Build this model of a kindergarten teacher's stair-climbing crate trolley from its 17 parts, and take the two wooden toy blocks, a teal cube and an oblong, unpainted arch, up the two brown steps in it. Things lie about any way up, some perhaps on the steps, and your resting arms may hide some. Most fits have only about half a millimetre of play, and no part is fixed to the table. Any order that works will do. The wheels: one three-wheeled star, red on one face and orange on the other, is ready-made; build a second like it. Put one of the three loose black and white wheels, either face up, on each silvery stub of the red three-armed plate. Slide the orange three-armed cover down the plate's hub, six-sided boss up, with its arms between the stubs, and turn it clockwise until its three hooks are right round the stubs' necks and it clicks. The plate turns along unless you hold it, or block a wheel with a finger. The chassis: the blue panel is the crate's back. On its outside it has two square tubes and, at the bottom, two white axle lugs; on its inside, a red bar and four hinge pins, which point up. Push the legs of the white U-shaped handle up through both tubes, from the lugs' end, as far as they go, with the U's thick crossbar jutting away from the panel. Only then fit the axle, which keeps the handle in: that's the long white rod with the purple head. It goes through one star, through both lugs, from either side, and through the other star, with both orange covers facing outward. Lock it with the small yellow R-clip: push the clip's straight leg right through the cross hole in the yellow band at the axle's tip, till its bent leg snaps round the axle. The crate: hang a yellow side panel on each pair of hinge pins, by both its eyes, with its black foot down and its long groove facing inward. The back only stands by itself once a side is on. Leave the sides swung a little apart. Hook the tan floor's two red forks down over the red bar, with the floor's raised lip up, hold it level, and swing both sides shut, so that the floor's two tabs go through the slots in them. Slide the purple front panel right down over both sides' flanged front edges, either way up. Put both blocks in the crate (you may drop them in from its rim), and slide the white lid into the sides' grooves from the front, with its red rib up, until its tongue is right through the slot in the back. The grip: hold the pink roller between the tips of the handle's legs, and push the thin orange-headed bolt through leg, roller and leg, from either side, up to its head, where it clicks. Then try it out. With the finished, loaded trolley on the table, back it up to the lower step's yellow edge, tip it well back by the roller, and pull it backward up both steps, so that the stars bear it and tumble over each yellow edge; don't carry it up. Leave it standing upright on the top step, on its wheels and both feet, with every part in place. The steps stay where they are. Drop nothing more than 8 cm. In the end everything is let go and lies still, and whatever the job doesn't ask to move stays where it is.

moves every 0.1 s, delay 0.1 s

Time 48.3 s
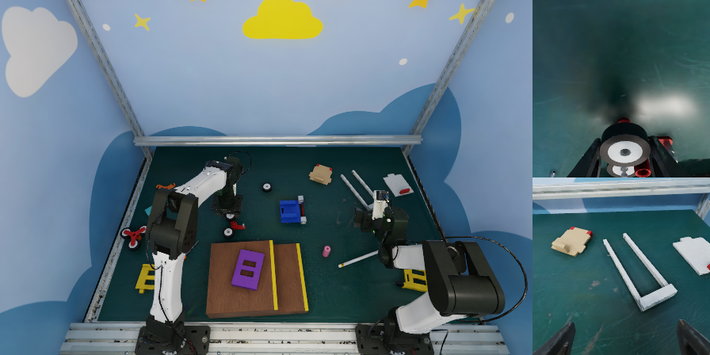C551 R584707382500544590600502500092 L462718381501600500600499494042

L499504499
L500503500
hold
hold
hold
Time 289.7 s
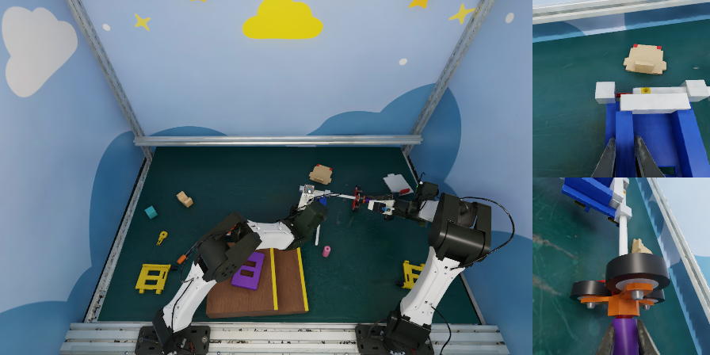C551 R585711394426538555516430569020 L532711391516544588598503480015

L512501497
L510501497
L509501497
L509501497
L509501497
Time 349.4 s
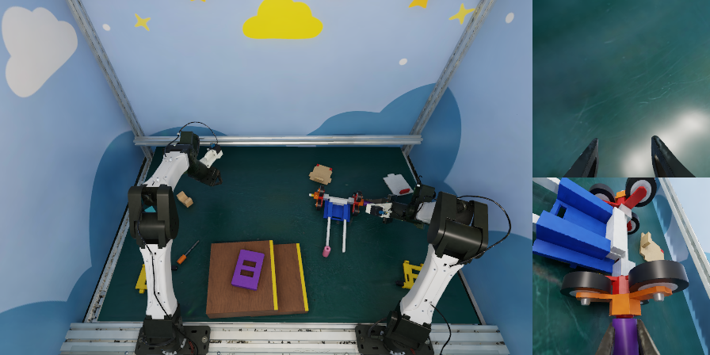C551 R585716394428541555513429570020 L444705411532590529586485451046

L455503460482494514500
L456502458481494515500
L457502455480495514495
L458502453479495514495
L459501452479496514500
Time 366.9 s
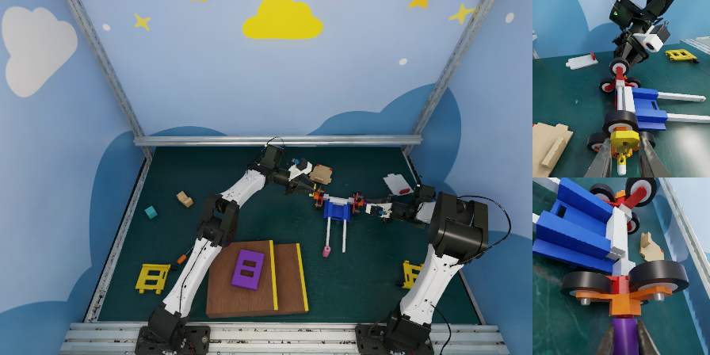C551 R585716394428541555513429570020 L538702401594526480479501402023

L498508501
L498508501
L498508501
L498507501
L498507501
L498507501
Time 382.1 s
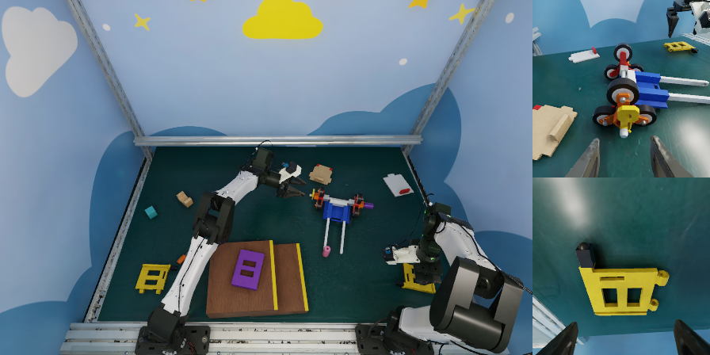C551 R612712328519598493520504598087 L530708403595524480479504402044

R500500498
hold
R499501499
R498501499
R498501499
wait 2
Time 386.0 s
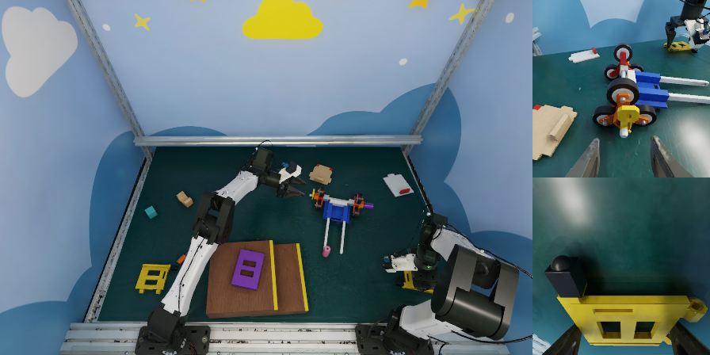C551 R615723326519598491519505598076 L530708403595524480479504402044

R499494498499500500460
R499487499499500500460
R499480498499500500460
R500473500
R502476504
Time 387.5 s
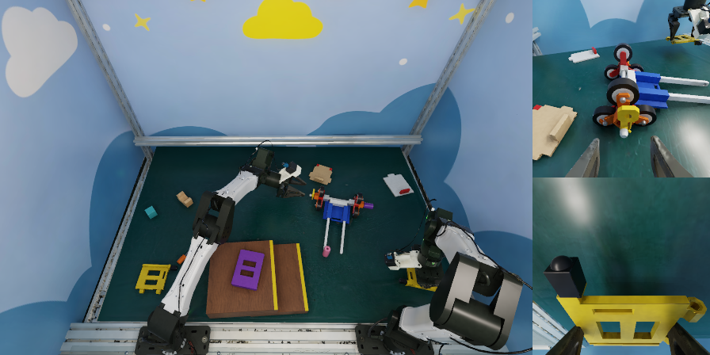C551 R614716326519598490519506598076 L530708403595524480479504402044

hold
hold
R495490509502504501490 L485497501
R491479518504507502490 L471493502500500501500
R492481516504507501490 L472492501
R486485517504510503490 L465481497
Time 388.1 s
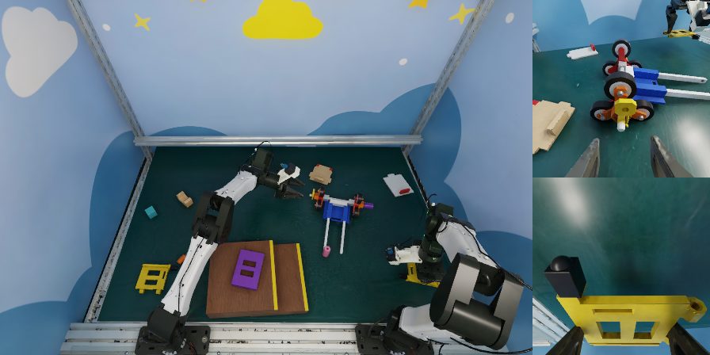C551 R614712330519598493522503598076 L528710403595526480479502402044

R480490515503513505490 L463470491
R478488520504515505490 L464463484502502498500
R476489524504517506490 L465457479503503497500
R474491523504519506490 L466458473503503497500
R472492523503520507490 L466463468502503497500
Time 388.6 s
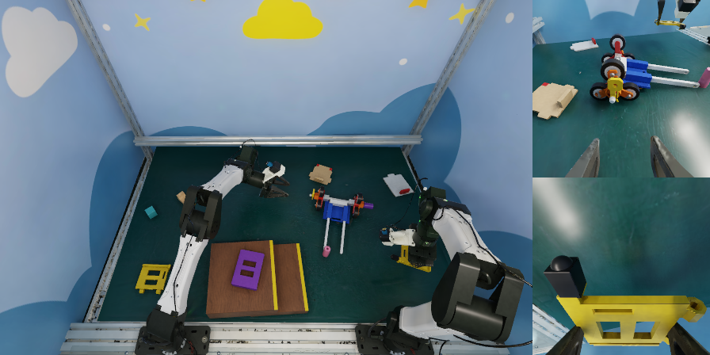C551 R608705339516599498534496594076 L514705401594529482481501402044

R479496516502516506490 L476471474501503496500
R478496516502516506490 L478472473502503496500
R475496516502517507490 L478474469501503496500
R469494521503518508490 L474472461500502496500
R475496517502515507490 L480472471502502495500
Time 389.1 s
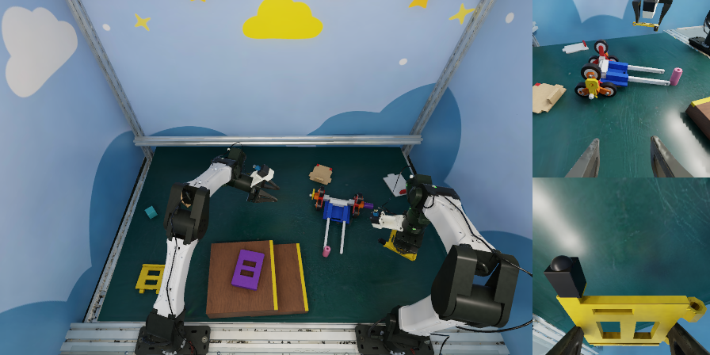C551 R600700347510599501549494587076 L504699390593531481479501402044

R474497515501516507490 L482470471504502495500
R470497515500517507490 L484472467505502496500
R465495519501519508490 L482475458503502497500
R472498515501515507490 L485477468503502497500
R472498513500516507490 L488479470506502498500
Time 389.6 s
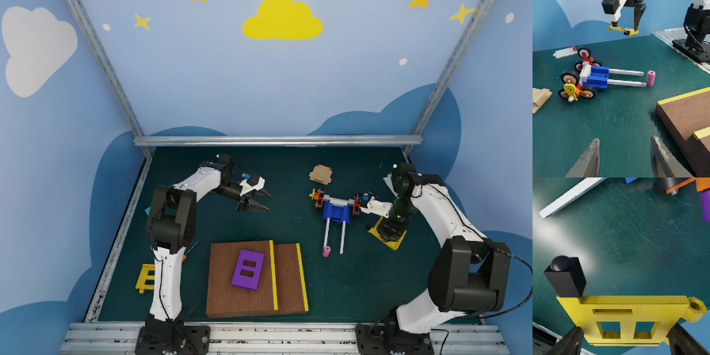C551 R588696356504600504564494576076 L496691376593531480477506403044

R469498513499517508490 L489484465507503500500
R462496517499518509490 L488487455508504501500
R469498513499516508490 L491487467509503501500
R466499511498517508490 L492490467511504503500
R462498510498519508490 L493496464513504505500
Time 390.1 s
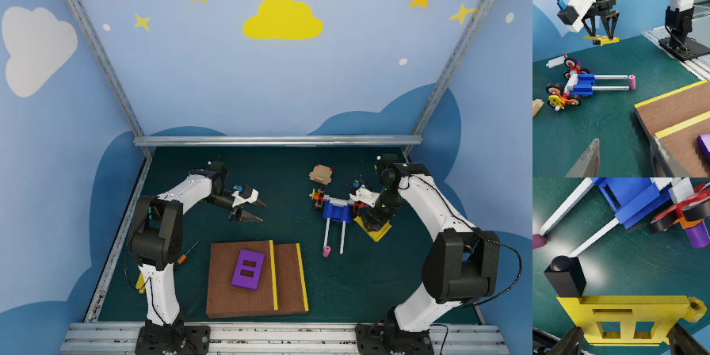C551 R578694360498600504576499565076 L492686363592533480474515405044

R456497512498519509490 L493500459514505506500
R453497511497520510490 L495499463517505506500
R453497510496521510490 L498499469518505506500
R453498509495521510490 L498503473518505506500
R451498506494521509490 L499505478518504506496
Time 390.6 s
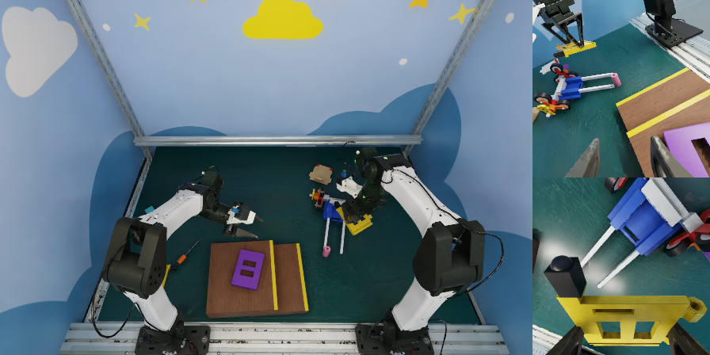C551 R563691364491600504586506550076 L490686350589542483469528409044

R451498503493522509490 L500506482518503506500
R451498501493522509490 L500505485518503506500
R451498499492521509490 L501504489519502506500
R450499498491521509490 L502503492519501505500
R451499497491520508490 L502503494519501505500
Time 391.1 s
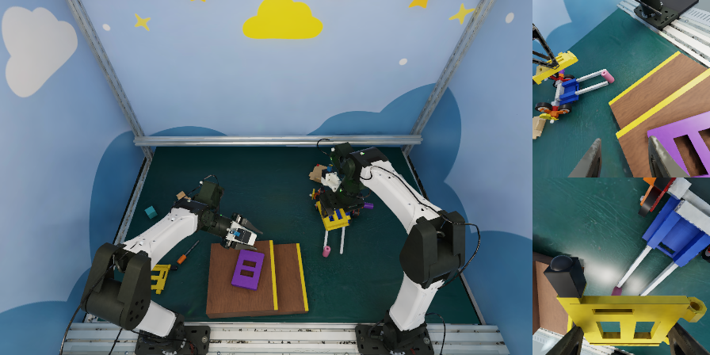C551 R544688365483599500595516528076 L489687341585552490462547420041

R451500495490520507490 L503503496520500505500
R451500492490520507490 L503502499522499504500
R460501494491517506490 L503502500518499503500
R474502496493513505490 L504500504520497503500
R486503501496509503490 L506500507522496502500
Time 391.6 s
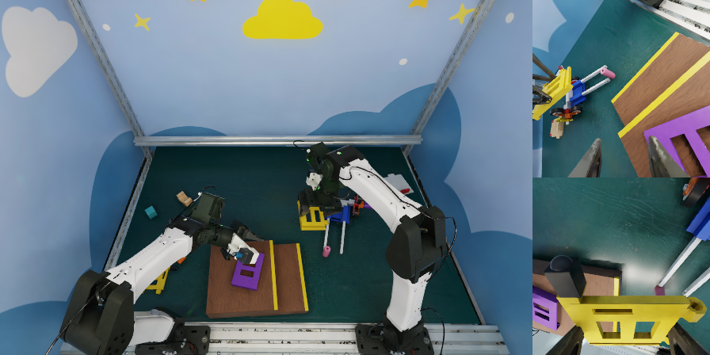C551 R529687362477597495597523509076 L490688338583556503459563434041

R492504502497505503490 L507499507525496502495
R493504503498503502490 L508497511527495501495
R493504504499502503490 L509493516529493499500
R493505504499502502490 L510492518530492498500
R494505504 L512489520530491497500
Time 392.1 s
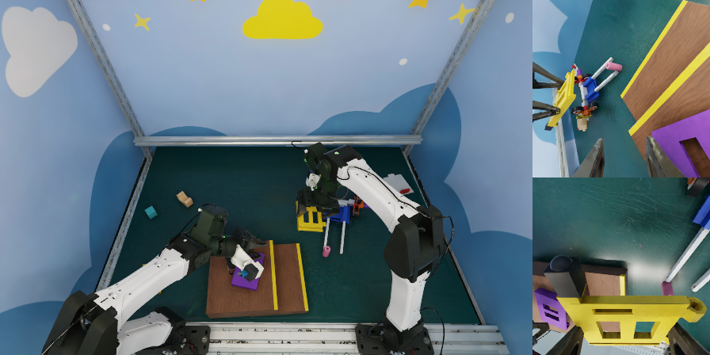C551 R528687362476597494597524504076 L492690336581555519458577452036

R495503504 L513485522530491495500
R496501504 L514482524531490494500
R497499503 L514479524532489493500
R498498502 L516477523533489492495
L516476524533488491495
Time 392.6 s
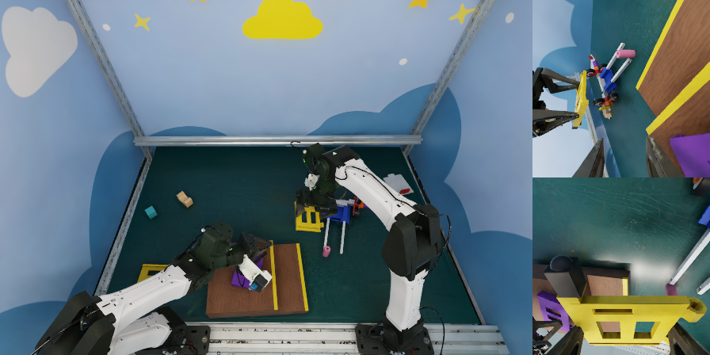C551 R527688363475597493597525503076 L497692338580545539462589476035

L516478523533487492500
L516477521533486491500
L517473520534485489500
L517469520533483487500
L515465522528485487500
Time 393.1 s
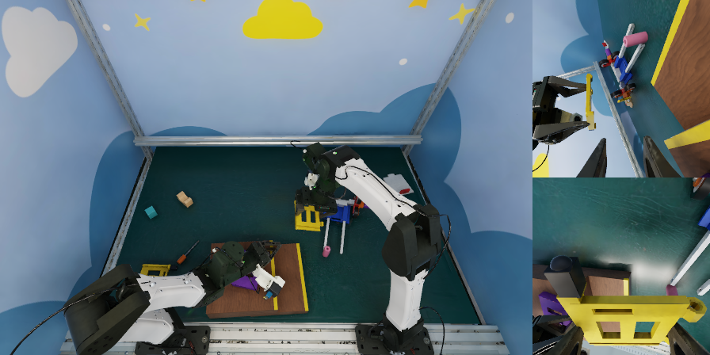C551 R527688363475597494597525503076 L505696341576528559463593503031

L511461523522487486500
L508462523517490487500
L509466520513493489500
L510470516511495490500
L510474513509496491500
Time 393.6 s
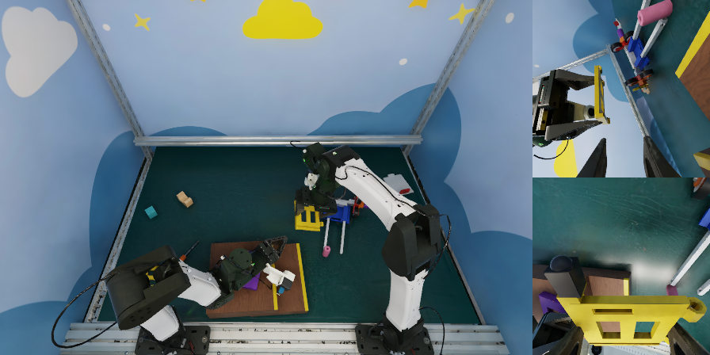C551 R527688363475597494597525503076 L509692347572514568468594514031

L510478512508496492500
L510480512507496493500
L509480510507497493500
L506481507506497494500
L505482505505498494500
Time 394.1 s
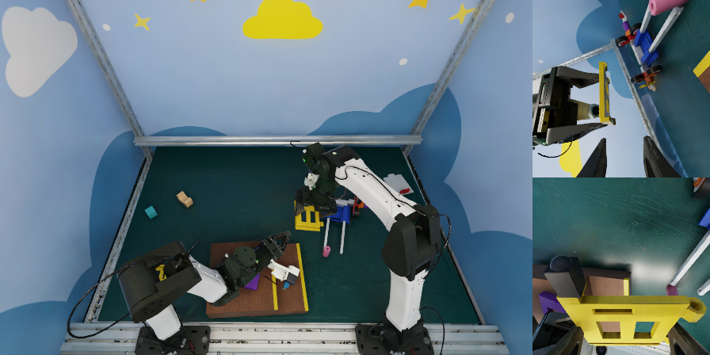C551 R527688363475597494597525503076 L511691349570511570469594516031

L504482504505498494500
L504483504505498494500
L504483504505498494500
L504485504504499495500
L502489503503499496500
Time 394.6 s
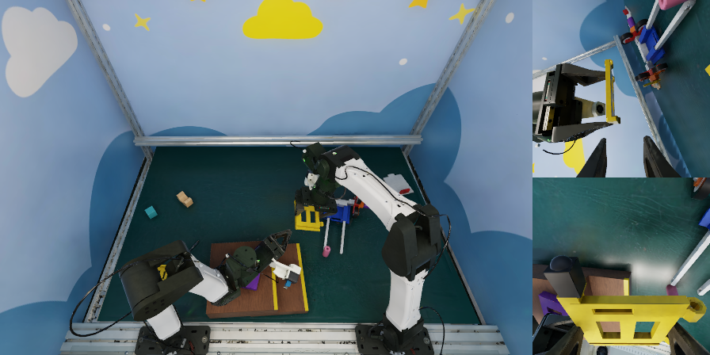C551 R527688363475597494597525503077 L512689350570507571471594519031

L501494501
hold
hold
hold
hold
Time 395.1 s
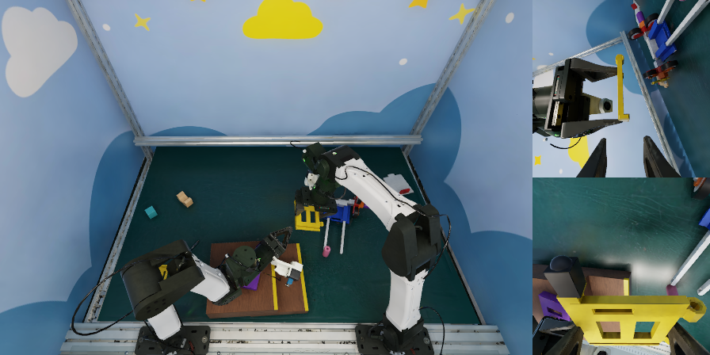C551 R527688363475597494597525503077 L512687350569503572474594521031

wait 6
L504501506
L508501512
L511500516
L512501515
L508503513
L506506511
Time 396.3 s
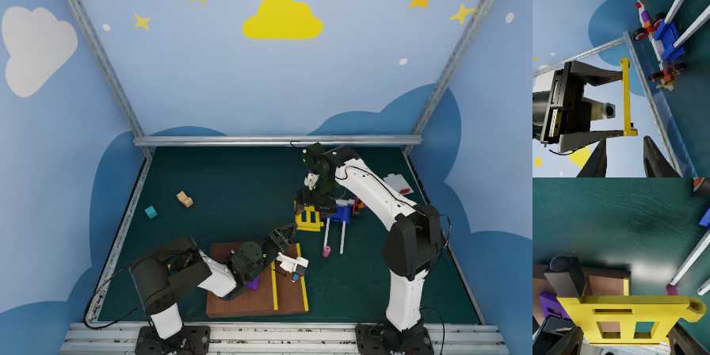C551 R527688363475597494597525503077 L517685354570501572476595522031

L505506510
L505506510
L503505508
L502506508
L503506509
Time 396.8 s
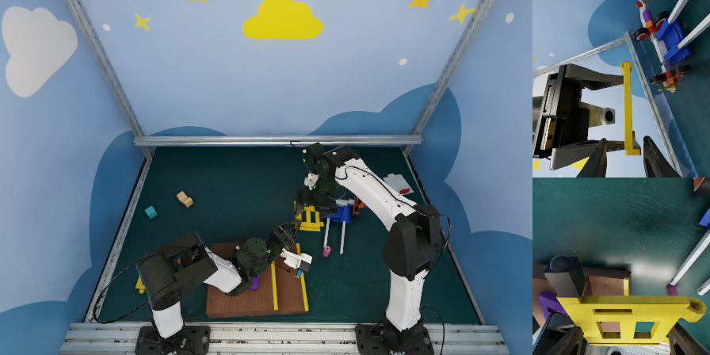C551 R527688363475597494597525503077 L519686356570502572476595522031

L503506510
L502505508
L499505505
L498506504
L498506504
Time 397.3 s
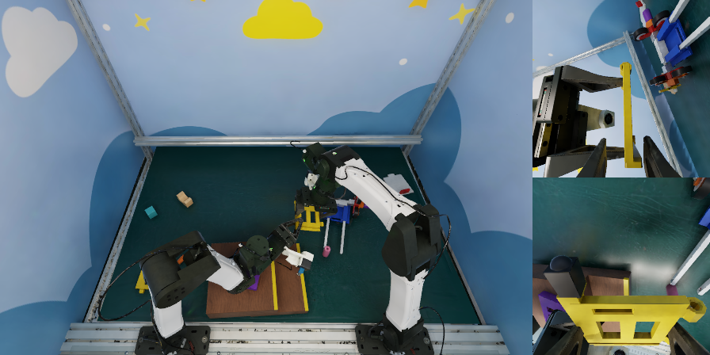C551 R527688363475597494597525503077 L520686357570502572476595522031

L498505504
L499505503
L500503501
hold
hold
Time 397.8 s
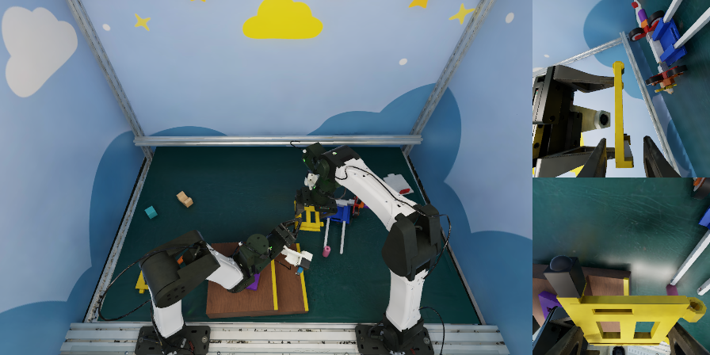C551 R527688363475597494597525503077 L520687358570504571474594520031

hold
hold
L500499501500500499485
L500499501500500499485
L500499500500500499492
